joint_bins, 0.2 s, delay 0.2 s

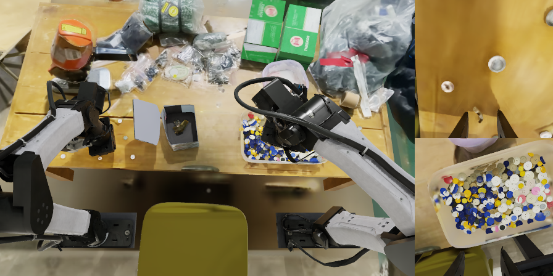R joints 38 80 72 -73 13 54, 230 -176 160, 26 -8 -96, -29 -96 0, 36. L joints -3 92 49 -48 1 -106, 249 295 14, 0 0 -100, 97 23 0, 28. Camera -6 6 851, 32 0 -95, 0 -100 0

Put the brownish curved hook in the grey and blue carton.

128 128 128 128 128 128 99 128 128 128 128 128 128 0
